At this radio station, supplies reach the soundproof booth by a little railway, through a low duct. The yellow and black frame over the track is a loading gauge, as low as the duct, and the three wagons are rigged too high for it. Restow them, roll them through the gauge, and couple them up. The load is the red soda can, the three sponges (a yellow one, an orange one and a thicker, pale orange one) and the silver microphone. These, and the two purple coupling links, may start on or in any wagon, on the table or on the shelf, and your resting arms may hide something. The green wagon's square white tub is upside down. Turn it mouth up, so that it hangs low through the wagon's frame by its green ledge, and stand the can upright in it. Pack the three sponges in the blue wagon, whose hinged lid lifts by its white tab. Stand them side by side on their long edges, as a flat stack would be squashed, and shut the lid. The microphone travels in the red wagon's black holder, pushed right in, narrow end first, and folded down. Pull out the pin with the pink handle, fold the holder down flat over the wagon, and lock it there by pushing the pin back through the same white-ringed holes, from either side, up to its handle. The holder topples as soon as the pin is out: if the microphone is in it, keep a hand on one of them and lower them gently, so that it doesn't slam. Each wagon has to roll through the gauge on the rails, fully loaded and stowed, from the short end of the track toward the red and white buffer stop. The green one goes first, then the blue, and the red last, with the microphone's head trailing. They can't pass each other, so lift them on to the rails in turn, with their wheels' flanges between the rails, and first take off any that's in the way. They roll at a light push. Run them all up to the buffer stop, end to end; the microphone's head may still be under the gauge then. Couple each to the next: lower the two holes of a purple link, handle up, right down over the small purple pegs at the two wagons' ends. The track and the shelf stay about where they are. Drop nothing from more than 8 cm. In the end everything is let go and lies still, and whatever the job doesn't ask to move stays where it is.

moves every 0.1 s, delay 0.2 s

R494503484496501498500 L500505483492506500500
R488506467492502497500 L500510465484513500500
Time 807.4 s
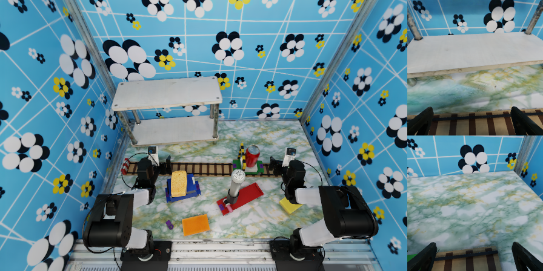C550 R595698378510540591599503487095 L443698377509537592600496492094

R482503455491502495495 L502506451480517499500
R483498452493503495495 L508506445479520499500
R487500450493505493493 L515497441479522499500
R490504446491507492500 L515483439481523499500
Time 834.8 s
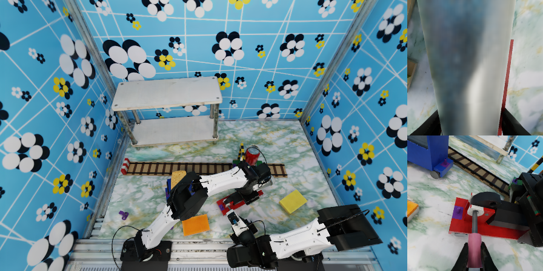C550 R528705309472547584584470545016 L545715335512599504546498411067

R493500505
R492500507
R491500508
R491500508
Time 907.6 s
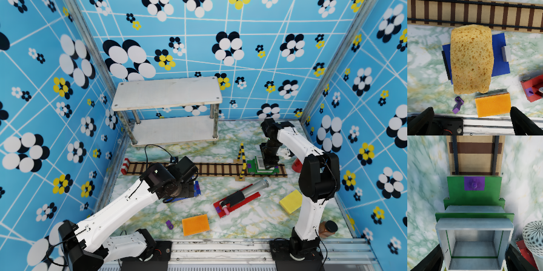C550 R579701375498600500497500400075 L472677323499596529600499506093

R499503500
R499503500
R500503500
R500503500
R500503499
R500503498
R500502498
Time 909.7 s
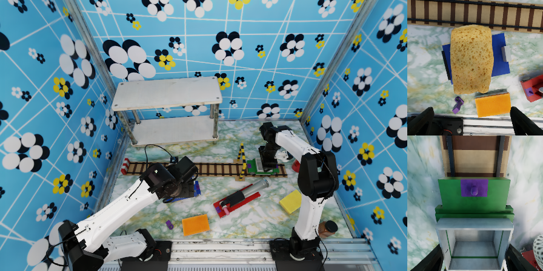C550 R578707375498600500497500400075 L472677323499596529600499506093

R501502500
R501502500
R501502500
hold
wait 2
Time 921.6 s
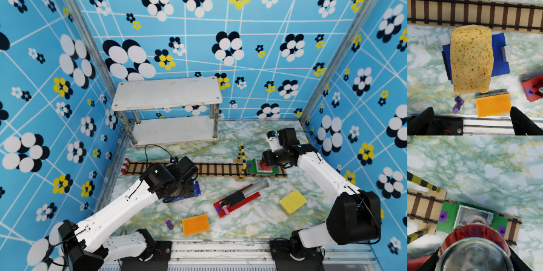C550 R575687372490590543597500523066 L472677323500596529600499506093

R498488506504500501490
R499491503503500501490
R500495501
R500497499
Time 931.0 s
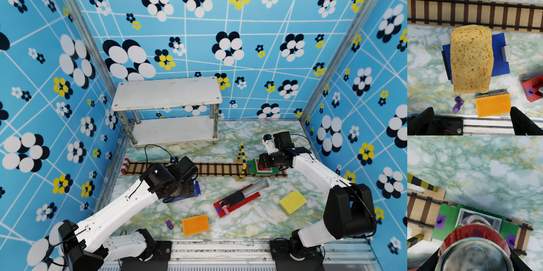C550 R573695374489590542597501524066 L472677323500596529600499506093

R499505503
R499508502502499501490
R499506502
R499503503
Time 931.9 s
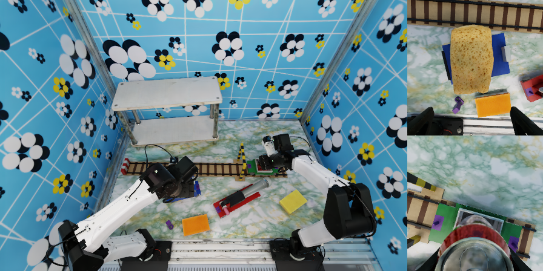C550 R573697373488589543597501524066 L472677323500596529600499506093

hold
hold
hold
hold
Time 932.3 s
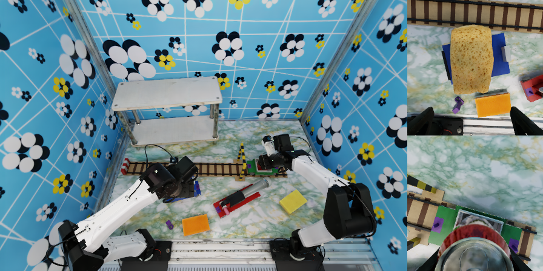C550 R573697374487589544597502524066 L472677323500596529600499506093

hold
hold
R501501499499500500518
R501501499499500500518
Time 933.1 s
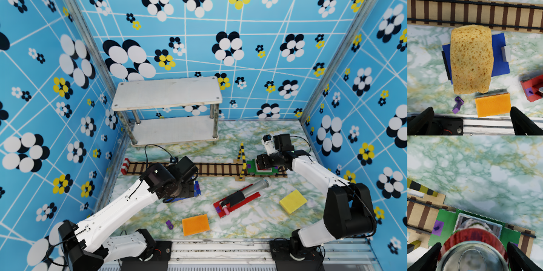C550 R572696375487588546597502525082 L472677323500596529600499506093

R502473456487493501500
R499457453488488504500
R504452467487484510483
R509457478483482515483
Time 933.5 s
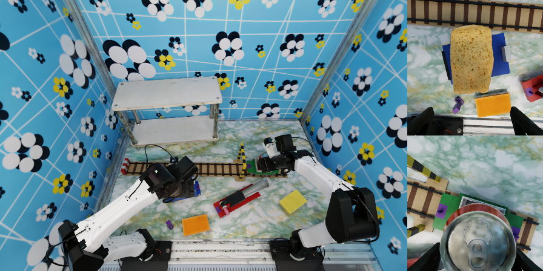C550 R573692367484591538596505529082 L472677323500596529600499506093

R522476494482482522468
R526494502481483527477
R531521501483486532467
R530532501487490535478
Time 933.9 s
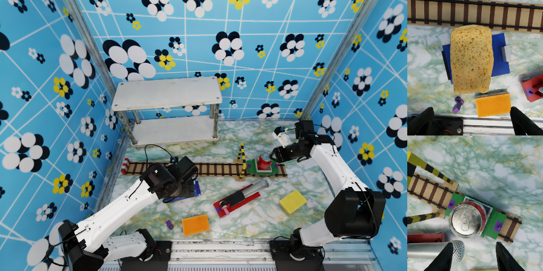C550 R585680373466589529590522538044 L472677323500596529600499506093

R523539496491494534477
R517539496495497531487
R507534495498499525491
R502530496499500520500
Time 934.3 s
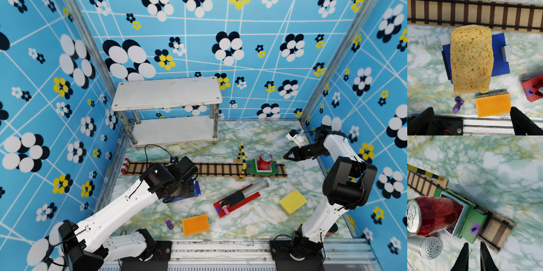C550 R601697377441578520579550535010 L472677323500596529600499506093

R492528492497500516494
R485528486493500514500
R483518485492499512500
R486506487493499509500
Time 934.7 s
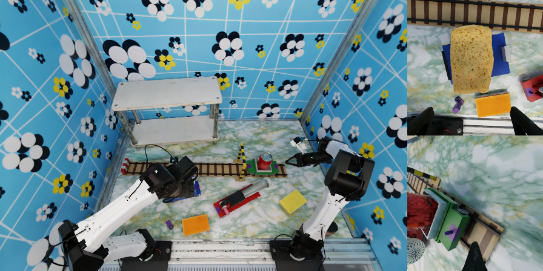C550 R604708377432570521572559536000 L472677323500596529600499506093

R488498489494500508500
R488495489494500508500
R488495488493500508500
R488496487493500508500
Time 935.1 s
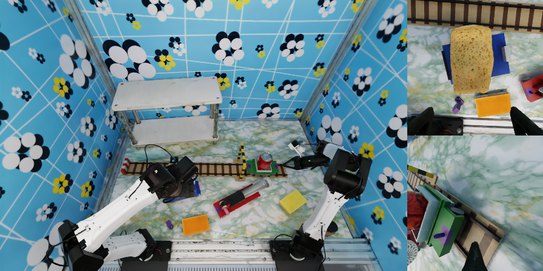C550 R604711377431569521571560536000 L472677323500596529600499506093

R489496487493500507500
R490498487493500506500
R492498489494500504500
R495499492495500503500
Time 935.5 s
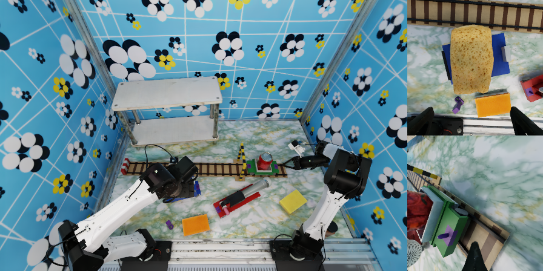C550 R602710376428566520569564535000 L472677323500596529600499506093

R498499495497500501500
R499499498
hold
hold
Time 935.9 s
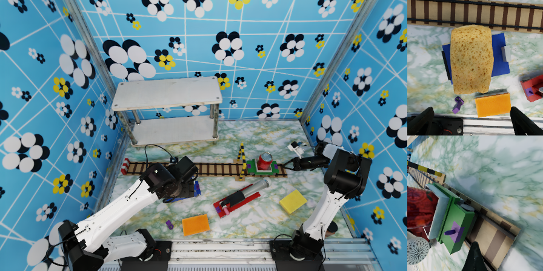C550 R601710374426565517567567532000 L472677323500596529600499506093

hold
R495501503
R489501506501502499500
R484501508501503499500
R481498512503504499500
R476491515505504498500
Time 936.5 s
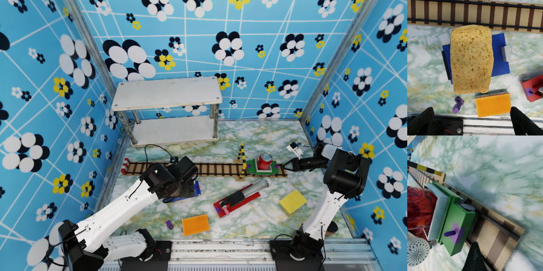C550 R598712373426565515566569529000 L472677323500596529600499506093

R470487516506504498500
R463485516507503498500
R460486516507502499500
R461487516506503499500
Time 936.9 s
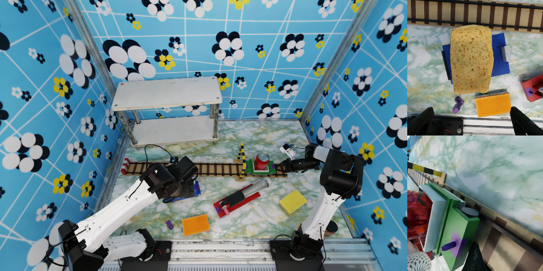C550 R588713374426566515567569528000 L472677323500596529600499506093

R462487516506504500500
R462487516506504500500
R461486516507504500500
R460486516507503499500
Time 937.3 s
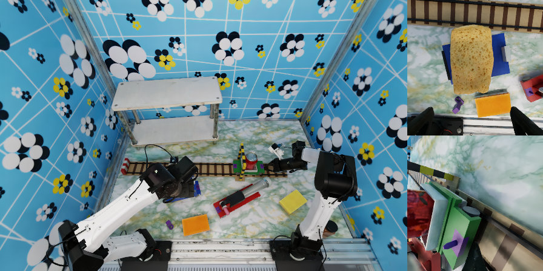C550 R574713373426566514567569528000 L472677323500596529600499506093

R460487515507503499500
R464487514507503499500
R469488514508503498500
R477488515508503498500
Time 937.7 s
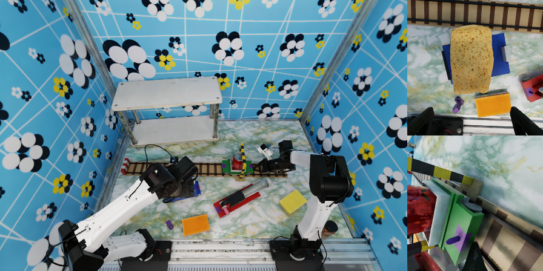C550 R559713372425565511565571528000 L472677323500596529600499506093

R482488517509504498500
R484488516509503498500
R484488513508502498500
R489487514509502498500
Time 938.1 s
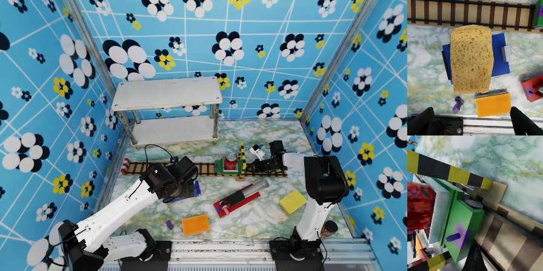C550 R552713372425565511565571527000 L472677323500596529600499506093

R495487514509502498500
R500487515509502498500
R501486515509502498500
R501486515509502498500
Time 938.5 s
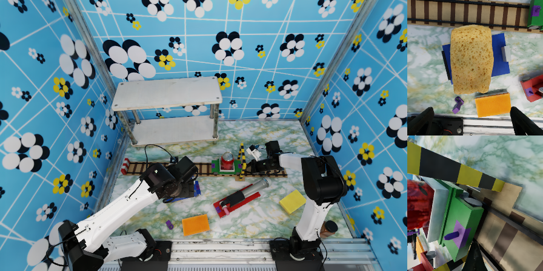C550 R549713371425565510565571527000 L472677323500596529600499506093

R501486515509502498500
R500487514509502499500
R500491511507501499500
R499496507504501500500
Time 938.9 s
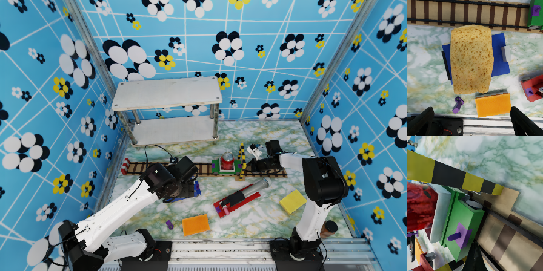C550 R549711373426566514567569529000 L472677323500596529600499506093

R499500503
hold
hold
hold
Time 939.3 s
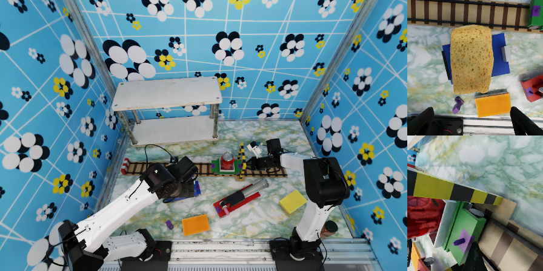C550 R549710375426565518567567532000 L472677323500596529600499506093

R500501498
R500501498
R500501498
R500501498
R500501498
R500501498
R500501498
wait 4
L504510509503500497500
L509519518505500495500
L506531519504500497500
L503534518502500498500
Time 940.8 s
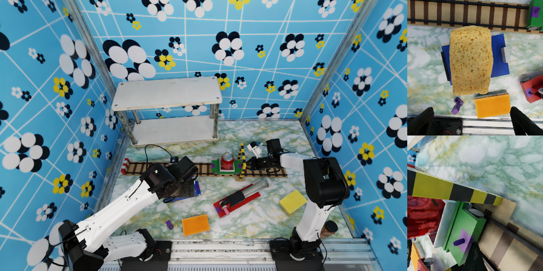C550 R549710375426565518567567531000 L472680324500595530600498507093

L501530513500500499500
L500525509499500500500
L503515506
L504508504
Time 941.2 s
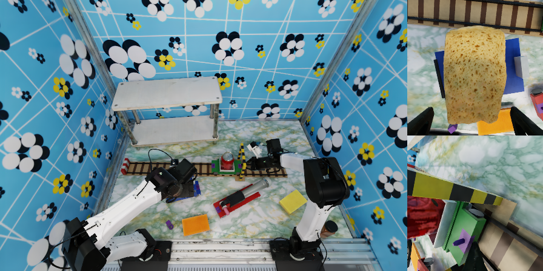C550 R549710375426565518567567531000 L470690328498596530600499509093

L503504503
L502504501
L501504500
L501503499
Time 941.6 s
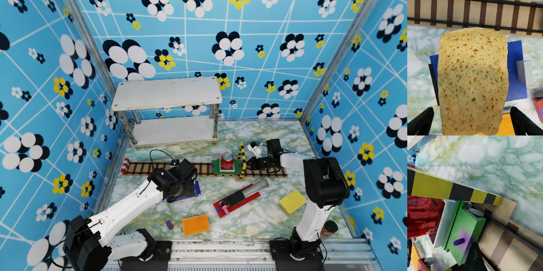C550 R549710375426565517567567531000 L471691329499595530600499509093

hold
hold
hold
L500501500500500500460
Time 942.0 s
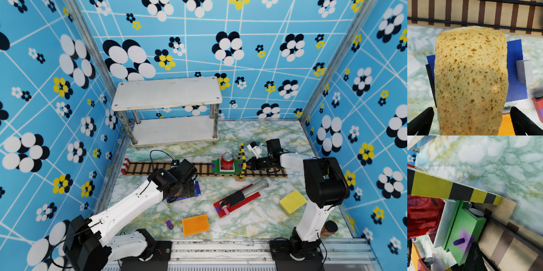C550 R549710375426565517567567531000 L471692329500595530600498508093

L500501500500500500460
L500500500500500500473
L500500500500500500493
L500500500500500500493
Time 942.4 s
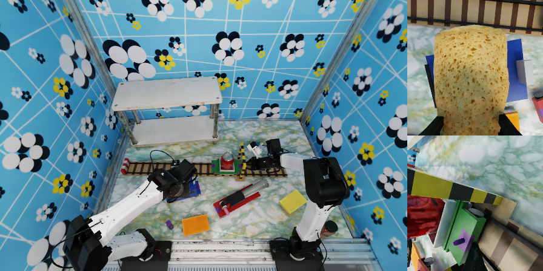C550 R549710375426565517567567531000 L471692329500595530600498508054

L500500500500500500494
L500500500500500500504
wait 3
R514496487496496499514 L495487496498501503500
R527491473492492498506 L490475492496502506500
R529467474496488497505 L489461499500509510500
R526441483503486497500 L489452508504515512500
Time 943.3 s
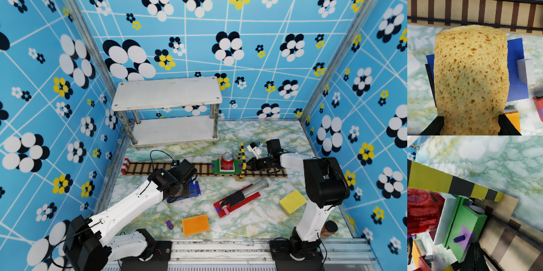C550 R551711371426567512567568530009 L470690328498596528600500507054

R512423486509481497510 L480457517507523521500
R505419482511477496509 L472463523508529529500
R497426477511474494516 L466468527509534535500
R493432474511472493512 L465467530510537537500
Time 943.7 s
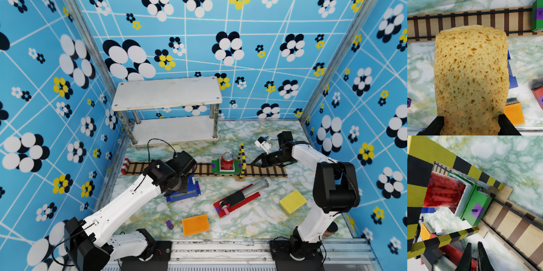C550 R558689370428568509564562545014 L467678332492594534599512489054

R481438475515469491520 L467463533512539538500
R472442477518468489515 L470459535513540538500
R467460479518470488517 L473455537515541536500
R468478483517473488510 L474452538517541535500
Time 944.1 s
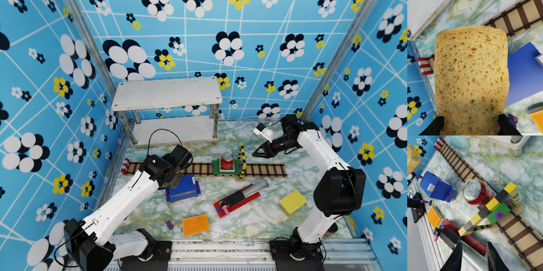C550 R551666366429571502549546574040 L457672340476586544578545456054

R463499485515475488517 L472455535517538535500
R457508489516476487512 L471461531515536535500
R447519490516476488517 L470468524512526530500
R442526493517476489511 L469472518511518524500
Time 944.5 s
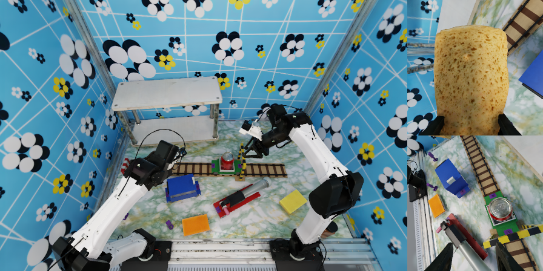C550 R536658358435576495526528592060 L447662349472572564540569440054

R441536497516479490514 L483478513509512514500
R442542499516481491509 L495483510508509507500
R443548500515484492512 L504485509507506502500
R444552500514485492508 L505487508507504500500
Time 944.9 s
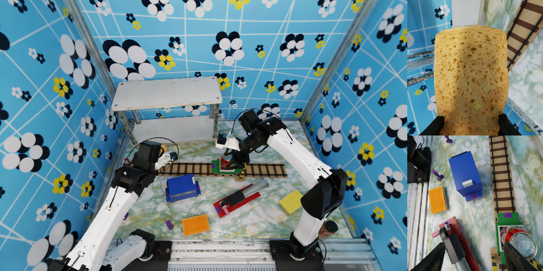C550 R515665349443581489500513599079 L437658352467563570517577439054

R447555500511487492510 L505487506507502499500
R450558500510488493506 L505488505507502498500
R460552500507491494506 L503489504506501498500
R469544501506494494500 L502492503504500498500
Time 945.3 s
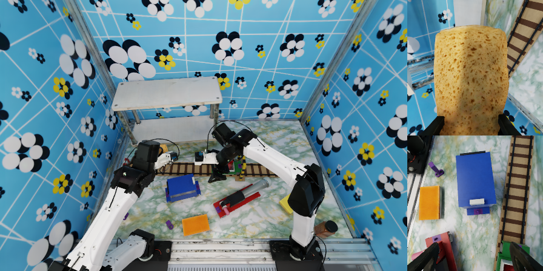C550 R498681343451586486482506598092 L438657354468561573514579440054

R482529505505497496500 L501496502
R491517509504500497500
R497509511504501498500
R498507510504501498500
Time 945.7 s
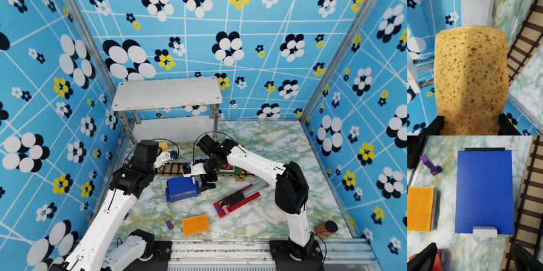C550 R490690340454587484475505597094 L438655354469559575515581443054

R498507510503501498500
R499508510503501498500
R499507509503501498500
R499504506 L500500500500499500490
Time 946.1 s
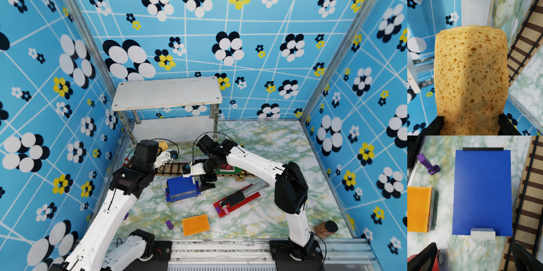C550 R490691341455588486476503597094 L438655354469559575515581443054

R499500503
R499498502 L500499500500500500504
hold
hold
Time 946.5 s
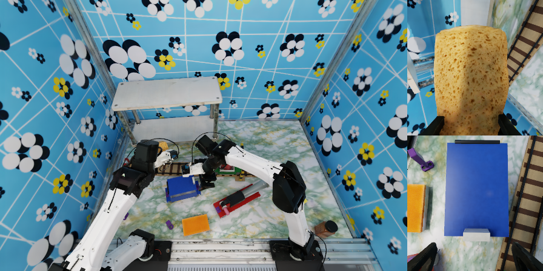C550 R490692343456589488476501597094 L438655354469559575515581443054

L500499500500500500490
R491508501500501502500
R482517503501501503500 L500499499500500500504
R479528499
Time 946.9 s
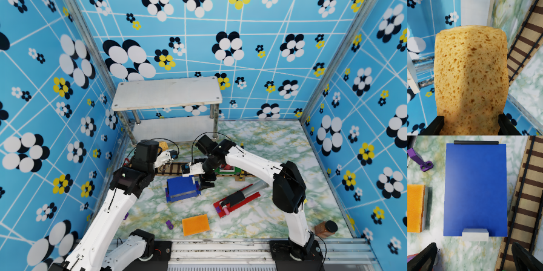C550 R490692343455589488476501597094 L438655354469559575515581443054

R480537493498501500500
R486534490497501498500 L500499500500500500490
R492529491497501498500
R498519494497502498500 L500499499500500500504
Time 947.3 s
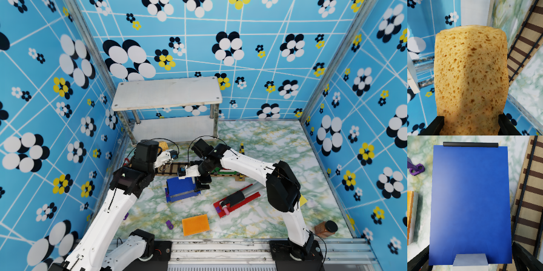C550 R483700343454588489475499597094 L438655354469559575515581443054

R501512495498502498500
R502509496498502498500
R502508495498502498500 L500500500500500500490
R502508494497502498500
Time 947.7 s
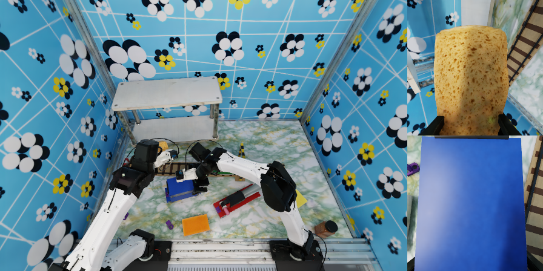C550 R482703343454588489475499597094 L438655354469559575515581443054

R503509494497501498500 L500500500500500500504
R503508494497501498500
R502506496 L500500500500500500490
R501503498
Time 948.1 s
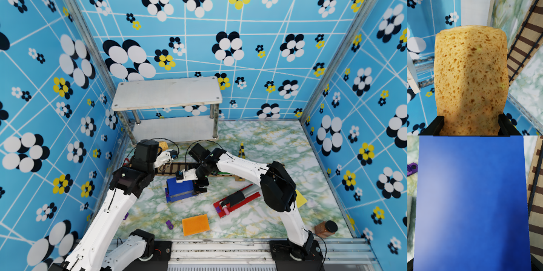C550 R483704342455589488476501597094 L438655354469559575515580443054

L500500500500500500504
hold
R500500499500500500475
R500500499500500500475 L500500500500500500490
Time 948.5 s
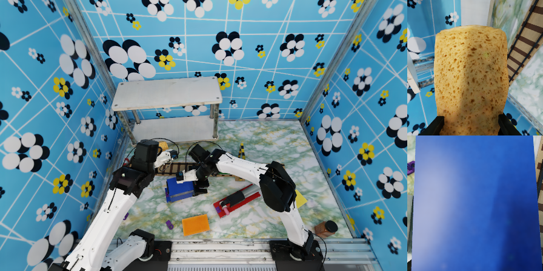C550 R483705342456589488477502597094 L438655354469559575515580443054

R500500499500500500487
R501500499500500500489 L500500500500500500504
R501500499500500500489
R501500499500500500489
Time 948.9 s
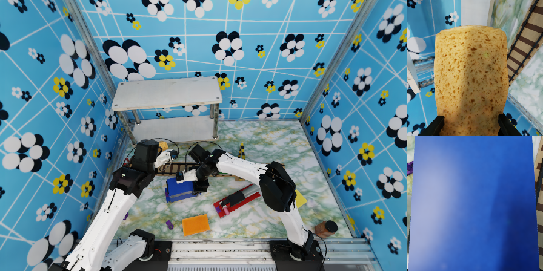C550 R483705342455589488477502597081 L438655354469559575515580443054

L500500500500500500490
hold
R502500499 L500500500500500500504
R502500500
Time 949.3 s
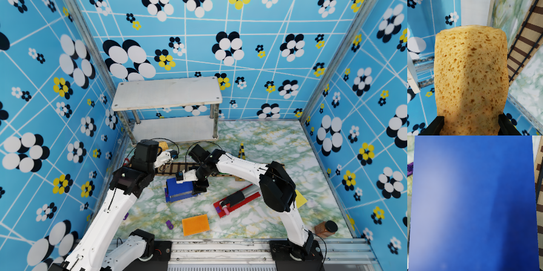C550 R482705341455588488477502597081 L438655354469559575515580443054

R503500500
R503500500 L500500500500500500490
R503500500
R503500500 L500500500500500500504
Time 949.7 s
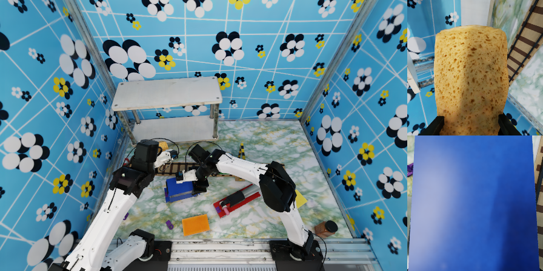C550 R482705341455588488477502597081 L438655354469559575515580443054

R507488497499499497490
R511476494498499496490
R521460494499499496490 L500500500500500500490
R528445494501499498490
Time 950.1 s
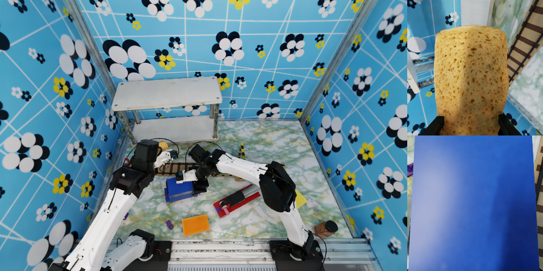C550 R483705341456589487477503597081 L438655354469559575515581443054

R536433495504499502490 L500500500500500500504
R539424498506500506490
R544427501508501508490
R548436501508501508490 L500500500500500500490
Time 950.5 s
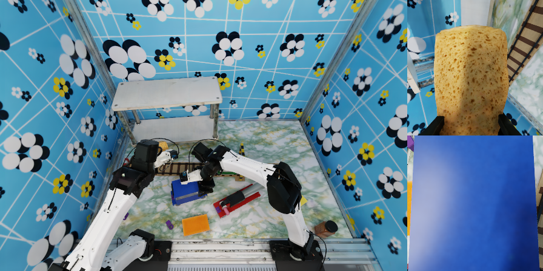C550 R493695337462591485478507597081 L438655354469559575515581443054

R553453498506500507490
R557463497505500506490 L500500500500500500504
R559470495505500506490
R558471494505500507490
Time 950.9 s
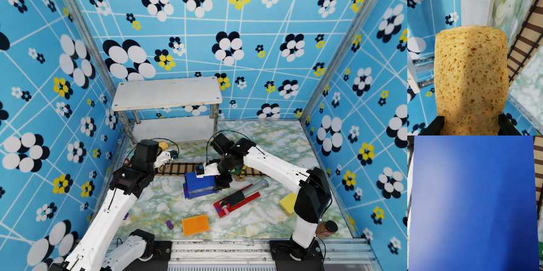C550 R511683337460591490482503598081 L438655354469559575515581443054

R556471492505499508490 L500500500500500500490
R554471492505499508490
R553473491504498508490 L500500500500500500504
R553475490504497508490
